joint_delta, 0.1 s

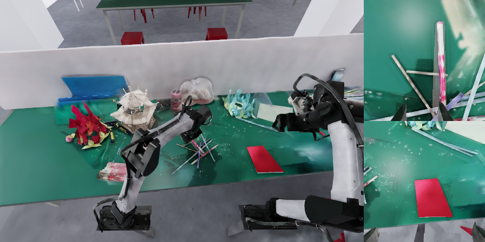R joints -13 77 99 -84 -7 -10, 273 -350 307, 49 2 -87, 0 -100 -2, 92. L joints -43 125 110 -67 -14 -73, 361 31 93, 28 9 -96, 51 -86 7, 30. Camera -117 60 825, 63 1 -78, 0 -100 -1

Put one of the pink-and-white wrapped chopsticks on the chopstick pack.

L488550552507501455499
